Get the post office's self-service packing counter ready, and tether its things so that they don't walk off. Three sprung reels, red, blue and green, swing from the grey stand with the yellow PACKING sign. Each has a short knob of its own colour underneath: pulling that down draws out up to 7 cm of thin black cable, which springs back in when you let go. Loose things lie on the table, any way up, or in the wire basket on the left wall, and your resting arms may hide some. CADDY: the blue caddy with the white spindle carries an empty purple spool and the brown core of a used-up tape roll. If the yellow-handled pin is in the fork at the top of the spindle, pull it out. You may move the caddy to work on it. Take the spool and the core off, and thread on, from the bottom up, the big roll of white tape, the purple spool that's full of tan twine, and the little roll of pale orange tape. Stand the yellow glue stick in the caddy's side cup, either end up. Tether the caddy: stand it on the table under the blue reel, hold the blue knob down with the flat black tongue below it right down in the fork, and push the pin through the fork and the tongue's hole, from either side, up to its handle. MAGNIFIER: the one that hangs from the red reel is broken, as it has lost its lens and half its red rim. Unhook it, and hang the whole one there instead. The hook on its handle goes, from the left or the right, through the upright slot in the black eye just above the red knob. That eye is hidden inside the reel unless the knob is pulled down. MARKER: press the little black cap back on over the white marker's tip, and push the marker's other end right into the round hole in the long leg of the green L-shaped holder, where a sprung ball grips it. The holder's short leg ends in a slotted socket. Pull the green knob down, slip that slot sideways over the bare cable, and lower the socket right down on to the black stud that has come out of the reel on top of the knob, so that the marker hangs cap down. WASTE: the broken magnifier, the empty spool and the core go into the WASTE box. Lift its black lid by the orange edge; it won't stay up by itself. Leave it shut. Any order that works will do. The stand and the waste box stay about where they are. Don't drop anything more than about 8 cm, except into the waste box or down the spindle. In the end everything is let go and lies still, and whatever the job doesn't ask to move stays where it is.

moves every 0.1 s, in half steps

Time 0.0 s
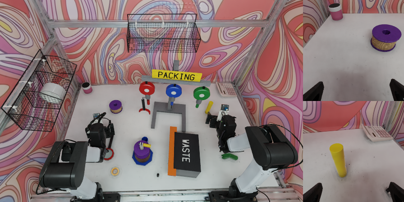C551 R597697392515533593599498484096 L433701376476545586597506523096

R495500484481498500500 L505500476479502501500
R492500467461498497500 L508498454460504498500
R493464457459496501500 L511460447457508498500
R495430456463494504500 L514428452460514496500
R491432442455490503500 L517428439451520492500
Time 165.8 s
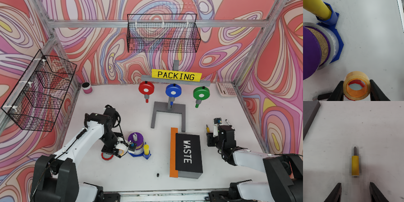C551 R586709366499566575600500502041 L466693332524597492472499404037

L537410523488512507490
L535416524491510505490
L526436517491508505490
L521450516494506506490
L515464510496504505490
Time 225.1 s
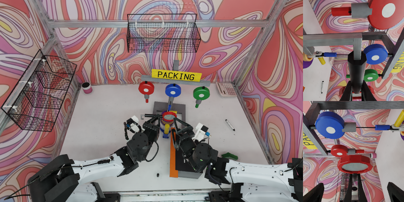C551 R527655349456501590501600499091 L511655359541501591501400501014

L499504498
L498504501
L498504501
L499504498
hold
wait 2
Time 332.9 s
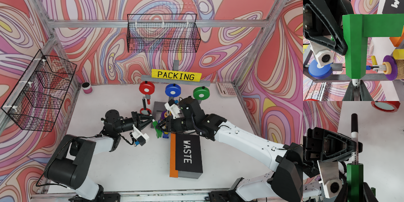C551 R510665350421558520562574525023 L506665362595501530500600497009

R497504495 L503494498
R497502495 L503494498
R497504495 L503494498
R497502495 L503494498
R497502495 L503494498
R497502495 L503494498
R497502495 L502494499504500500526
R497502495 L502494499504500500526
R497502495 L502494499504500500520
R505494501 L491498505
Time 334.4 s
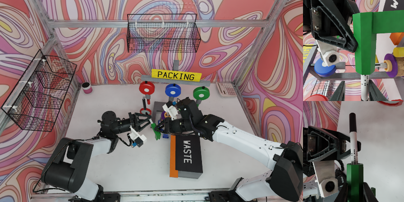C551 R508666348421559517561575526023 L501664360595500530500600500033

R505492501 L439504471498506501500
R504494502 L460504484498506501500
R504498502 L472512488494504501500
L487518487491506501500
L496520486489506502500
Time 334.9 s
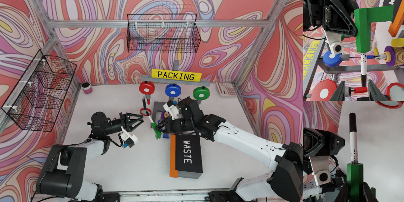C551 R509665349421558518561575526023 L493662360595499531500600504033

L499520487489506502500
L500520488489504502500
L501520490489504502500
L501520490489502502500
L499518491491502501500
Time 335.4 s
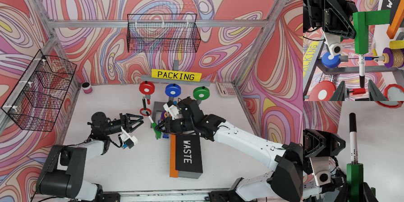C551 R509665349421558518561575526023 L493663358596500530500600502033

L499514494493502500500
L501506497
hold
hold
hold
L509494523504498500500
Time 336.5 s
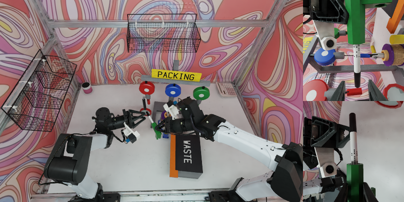C551 R509665349421558518561575526023 L496665367596500529500600500033

L533496543504496500500
L543502526500502500500
L538500513
L526496508
L512492512
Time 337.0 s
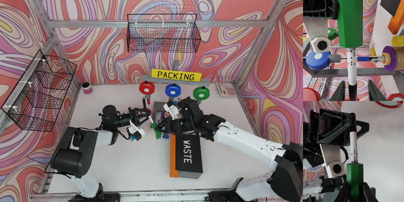C551 R509665349421559518561575526023 L501667369596501528500600499034

L507490512
L507490512
L506490510
L506490510
L506490510
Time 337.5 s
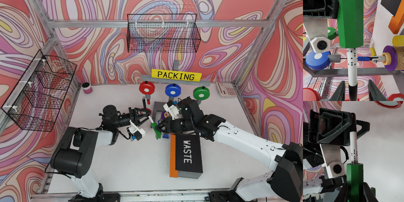C551 R509665349421559518561575526023 L502667369596501528500600499034

L505490509
L502494508
L500500504500500500466
L501502502498500501466
L500502500498500501486
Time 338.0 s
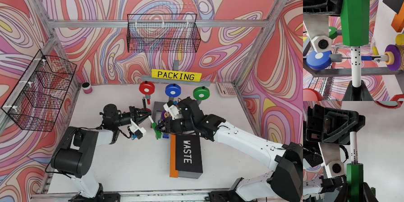C551 R509665349421559519561575526023 L502666370596500529500600500009

L500500500500500500491
L500498500500500500491
L500498500500500500491
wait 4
R498496504501500502490 L502498492500504500491
R498492508504502502490 L505500485500508500491
R496482521510506506490 L512500470500516500491
R496474533516508507490 L520500456500524500491
R496468540519510509490 L526500445500528500491
R492462546523512512490 L528500437500532500491
R493460548523512512490 L530500433500534500491
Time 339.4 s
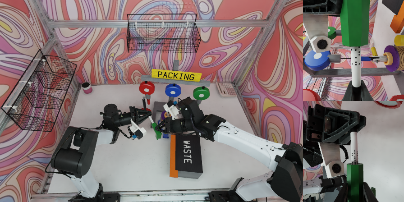C551 R509666349421559519562574526023 L503666370596501528499600498009

R493456551524514514490 L531498431502536499491
R491456552524514514490 L529498432502536499491
R493456551524514514490 L529498432502536499491
R491456552524514514490 L529498432502536499491
R491456552524514514490 L529498432502536499491
R491456552524514514490 L529498432502536499491
R491456552524514514490 L529498432502536499491
R491456552524514514490 L529498432502536499491
R491456552524514514490 L529498432502536499491
R491456552524514514490 L529498432502536499491
R491456552524514514490 L529498432502536499491
R494472522514506508490 L513498467500518500491
R499488494502498503490 L497500499500500500491
R498486497 L498500501
R499486498 L498500501
R497492499503500501490 L497500499
R497500502
R497500502502500499514
R497500502500500500509
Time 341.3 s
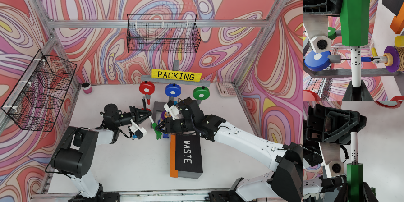C551 R509665348421559519562574526028 L503666370596501528499600498009

R497500502500500500507
hold
hold
hold
hold
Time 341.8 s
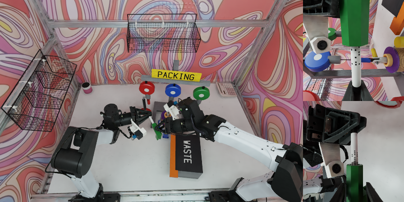C551 R509665348421559519562574526031 L503666370596501527499600498009

R493506500499498498500
R487512498496496498500
R487512498
R489506497
R491498496
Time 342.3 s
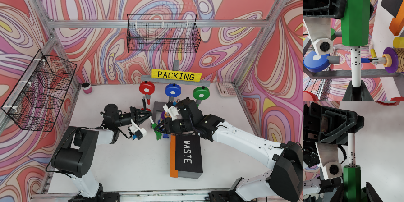C551 R509667349422560518562574525031 L503667370596501527499600498009

R491498496
R491498496
R492498498
R495496499500498500469
R496496500500498500469
R500500500500500500478
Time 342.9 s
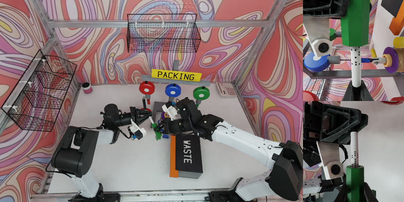C551 R508667348422560517562574526023 L503667370596501527499600498009

R500500500500500500478
R500500500500500500478
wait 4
L500498500500498500525
L500498500500498500525
L500498500500498500519
hold
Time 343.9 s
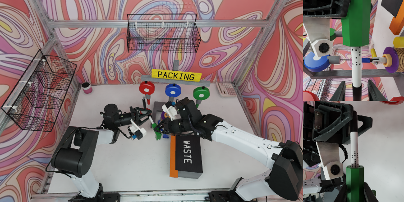C551 R508667348422560517562574526023 L503667370596501527499600498033

hold
hold
L480498477502506499500
L456500454503512501500
L444500461503508501500
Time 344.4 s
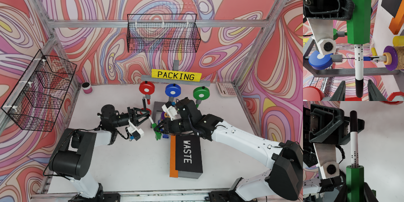C551 R508667348422560517562574526023 L499665368596500527500600500033

L448500479503504501500
L466506494498502501500
L476518498494500501500
L488518495494502501500
L493518492494502501500
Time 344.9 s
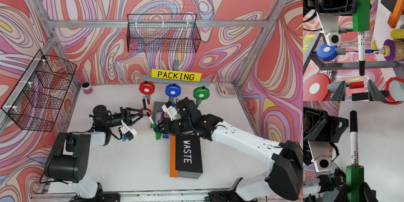C551 R508667348422560517562574526023 L492664368596500529500600501033

L498518492494504501500
L499518491494504501500
L498518492494504501500
L498518492494502501500
L499518494494502501500
L500514496494502501500
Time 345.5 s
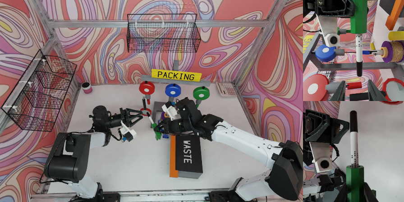C551 R508667348422560517562574526023 L492665367596500528500600500033

L501510497
L500506500
L500504500
hold
hold
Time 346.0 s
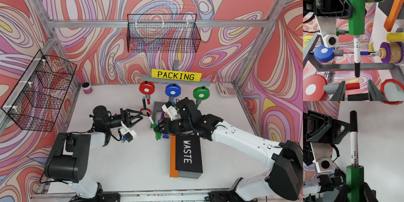C551 R508667348422560517562574526023 L492666367596501527499600498033

hold
R523508489477512504490
R548516479456524508490
R568518469441532510490 L515500517477488488500
R580516467434534511490 L528496532456476477500
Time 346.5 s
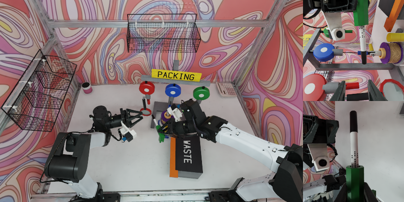C551 R514668346422560515562578507023 L493666367596501529501600494033

R582512470432534515490 L544498532440470468500
R582514470430534516490 L557490526436472466500
R584518476429534514490 L563482523436472463500
R581518480429532514490 L565476527437470460500
R579510495430532516490 L567480530433470461500
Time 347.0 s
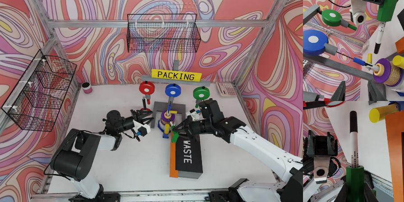C551 R530668347420558515551578464023 L507668368592500540519588456033

R577508505429532517490 L569482534431468462500
R577506513429532517490 L569480534433468461500
R576504518430532518490 L570478533434468462500
R575504525429532521490 L570480528435468461500
R577506529429534521490 L571480526434468462500
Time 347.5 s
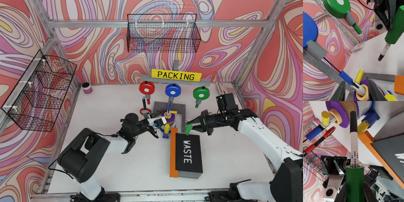C551 R547669356419557516530562427023 L523669369586504551540557428033

R574506535426534520490 L570480524435470461500
R573504541425536523490 L572478523435470461500
R571502549424536524490 L569474519440472461500
R572502551422538525490 L572472516443472462500
R568502560425538526490 L569466510452478466500
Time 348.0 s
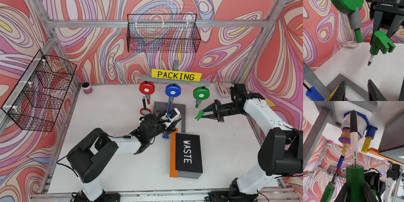C551 R565670373419556517503532405023 L538669369580512558556518419033

R565502564426538528490 L566462505461484470500
R559500568435534527490 L558458519479488475500
R555500570441532526490 L554456533491492480500
R523500547455522522490 L539462535498492485500
R496498525465514519490 L526466524502494487500
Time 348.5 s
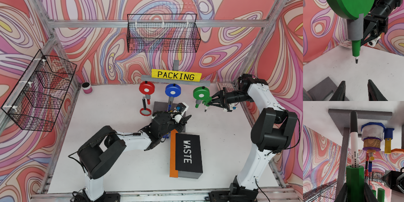C551 R577670392419555520483511402023 L548668372579514560560502420033

R472498488471506517490 L514466512506496490500
R463494469477500516490 L511462507507496489500
R466498466479498515490 L511458507507498489500
R474498469483500515490 L511456507509498488500
R485492474485502514490 L513456506509498488500
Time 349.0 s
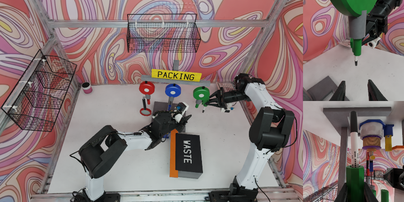C551 R574671393418555517482504402023 L549668373578515561561501421033

R487492475487502513490 L510460506507498489500
R489488477488502512490 L508470502507498491500
R489488477488502512490 L503480501506498494500
R490488478490500511490 L501488502
R493488483491500508490 L500494500
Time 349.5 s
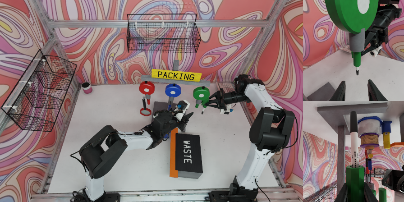C551 R573671391416552516481500402023 L550664373578510562562501422033

R495492487494500506490
R498498492
hold
hold
hold
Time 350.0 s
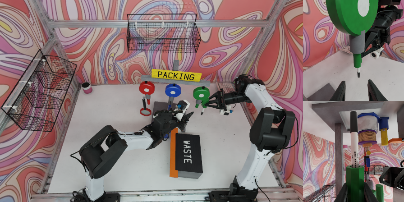C551 R572670389415550515481497402023 L550663373578509562562501422033

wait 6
L512502509497500502500
L525504515
L538500524
L541502527
L537504527
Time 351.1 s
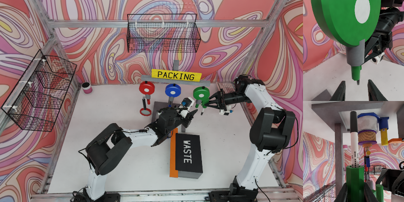C551 R572670389415550515481497402023 L556662377578508562562501421033

L531506526
L523510519498500504500
L515510514
L509510507
L505506504
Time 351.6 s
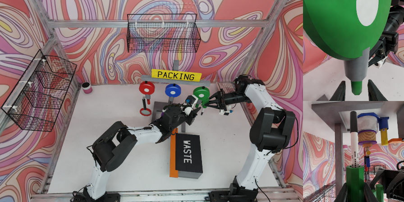C551 R572670389415550515481497402023 L560663380578508562562501421033

L502504503
L502502503
L501504502
L501504502
L501504502
L501504502
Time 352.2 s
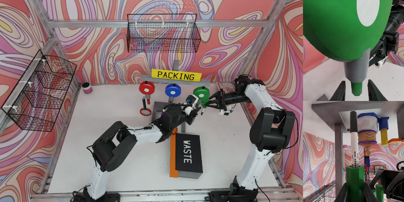C551 R572670389415550515481497402023 L560663380578509562562501421033

L500502500498500501474
L500502500500500500474
L500502500500500500488
L500500500500500500494
L500500500500500500494
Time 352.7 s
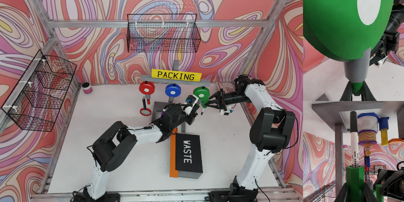C551 R572670389415550515481498402023 L560663380578510562562501421013

L500500500500500500494
L496516498502500496490
L494530497505500492490
L492542498505500492490
L489554497
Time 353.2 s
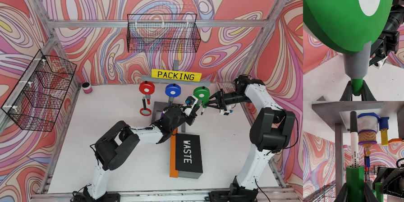C551 R572670389415550515481498402023 L561665380579506561562500421013

L490564499501498502490
L489570502499498505490
L491570501495498508490
L491572496494498510490
R499500503497506495490 L491566493493500511490
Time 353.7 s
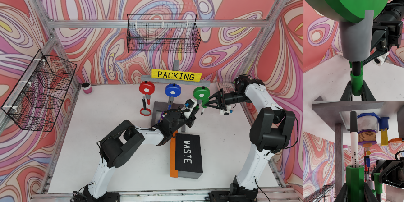C551 R572670390415551515481497402023 L561669381579503561561500421013

R497500506497512490490 L488562495493498511490
R490494503496514489490 L488558495491498512490
R483480499499514491490 L488556495491498512490
R476468495503512494490 L488556495491498512490
R474464492502510496490 L488556495491498512490
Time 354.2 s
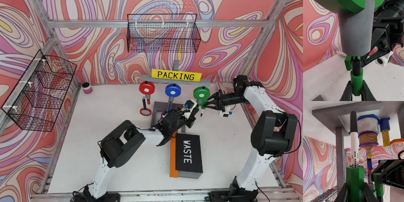C551 R570670388418555518474494404023 L561671381579504561561500421013

R474468492502508499490 L488552495493498511490
R476472491 L492540498494498510490
R484480493 L496528500497498506490
R492484498 L497518502499498505490
R497488502 L498514501
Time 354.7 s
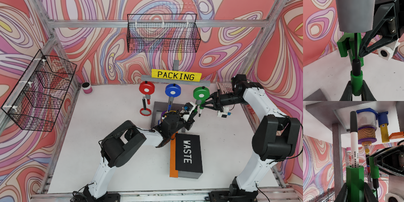C551 R567667386419555520472493404023 L560675380579507561561500421013

R497488502 L497512502
R497488502 L498512504
R496490500 L498510504
R497492499 L499510503
R498494501 L499510503
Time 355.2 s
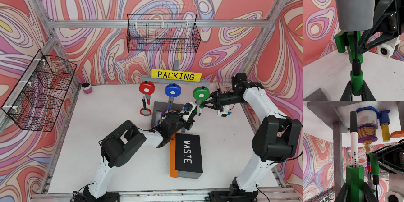C551 R566666386419555521471495404023 L560675380579507561562500421013

L499510503
L498508501
L498506501
L500506500
L500504500
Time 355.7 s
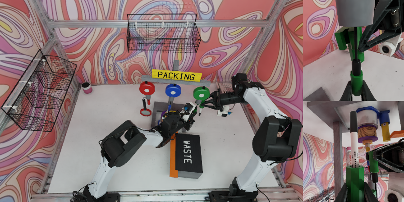C551 R566666386419555521471495404023 L560676380578508562562501422013

L502504499
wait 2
R498504501503500498490
R496508500505500497490
R497510499
R499506498
hold
R500498496
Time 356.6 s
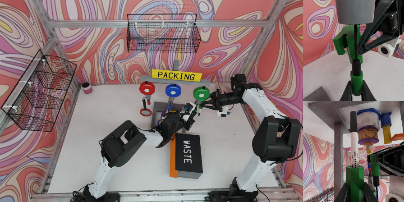C551 R566667387420556522471497404023 L560676380578508562562501422013

R500498496
R500498496
R497498495
R493498492
R493498492
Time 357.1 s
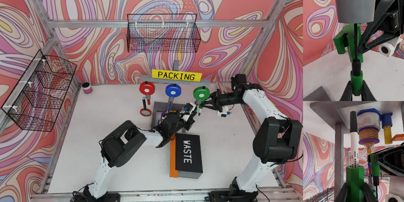C551 R566667387421556524471498404023 L560677380578509562562501422013

R493500492
R491500493
R491500493
R488498491
R484498489
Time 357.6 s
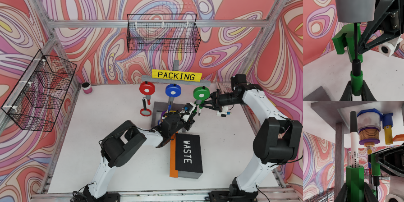C551 R566667387421556524470499405023 L560677380578509562562501422013

R483498487
R485500486
R494500490
R499500494
R499502494
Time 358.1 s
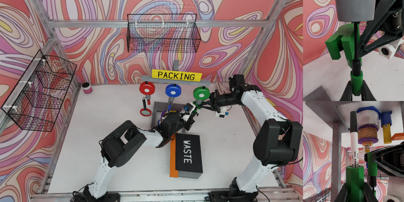C551 R564667386420556523471499404023 L560677380578509562562501422013

R500500493
R500500493
R501500495
R500500496
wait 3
R511496503499498503490
R521492508499496505490
R528490516499498505490 L500496500
R532494523499502505490
R521508516497504502490
R507516508496504498490
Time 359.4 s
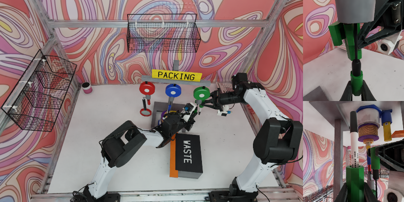C551 R566664386420555523471499404023 L560677380578509562562500422013

R503518505
R501518506
R504514507
R507512508
R507512508
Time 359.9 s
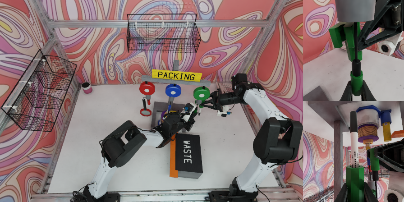C551 R566665386420555523470497405023 L560677380578509562562500422013

R507512508
R507510508
R507510508
R506510506
R506510506
R503510505
R502508503
R501506502
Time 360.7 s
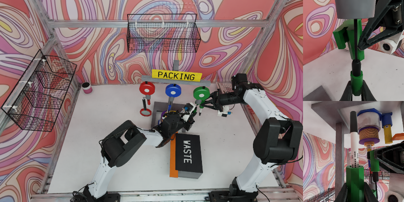C551 R567666387421557524469498405023 L560677380578510562562502422013

L500496500
L502494499
L502496499
L502494499
L502496499
L502496499
L502496499
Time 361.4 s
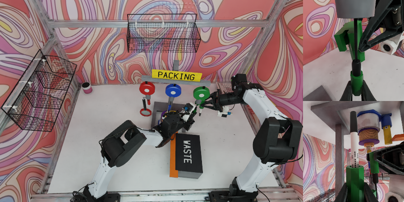C551 R567667387421557523469497405023 L560677380578510562562502422013

R498496501 L502496499
R498496501 L502496499
R498496501 L502496499
R498496501 L502496499
R498496501 L502496499
R498496501 L502496499
L502496499
L500496500
L500496500
R496502500503500501490
R493504500
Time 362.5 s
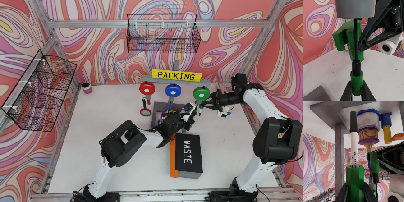C551 R566667387421557523470497405023 L560677380578510562562501422013

R494504501
R496500500
R496496500
R496496500
R495496499
